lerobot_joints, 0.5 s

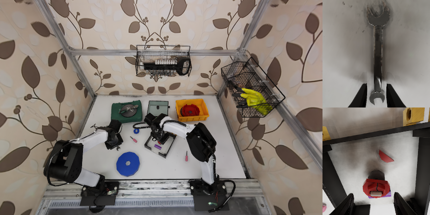R joints 46 115 87 -60 4 86, 275 -31 60, 7 0 -100, -63 -77 -4, 61. L joints -14 87 43 -38 -9 -44, 258 265 25, 17 10 -98, 52 -85 0, 29. Camera -121 -35 885, 63 -1 -78, -1 -100 0
{"right_j1.pos": 46.0, "right_j2.pos": 114.5, "right_j3.pos": 87.0, "right_j4.pos": -59.8, "right_j5.pos": 3.5, "right_j6.pos": 85.9, "right_grip.pos": 65, "left_j1.pos": -14.2, "left_j2.pos": 86.6, "left_j3.pos": 43.0, "left_j4.pos": -37.7, "left_j5.pos": -8.9, "left_j6.pos": -43.9, "left_grip.pos": 31}

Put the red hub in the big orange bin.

{"right_j1.pos": 45.9, "right_j2.pos": 115.4, "right_j3.pos": 84.7, "right_j4.pos": -57.2, "right_j5.pos": 4.4, "right_j6.pos": 87.2, "right_grip.pos": 65, "left_j1.pos": -10.9, "left_j2.pos": 84.6, "left_j3.pos": 54.8, "left_j4.pos": -44.9, "left_j5.pos": -5.5, "left_j6.pos": -26.0, "left_grip.pos": 32}
